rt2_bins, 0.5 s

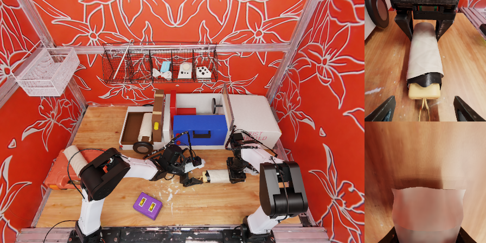R 253 -280 27, -1 3 -100, -100 0 1, 57. L 253 -126 48, -2 -88 -48, -100 1 2, 75. Camera -127 -54 874, 65 1 -76, 0 -100 -1

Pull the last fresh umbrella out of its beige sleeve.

0 128 128 128 128 128 126 209 129 116 117 128 126 132 46
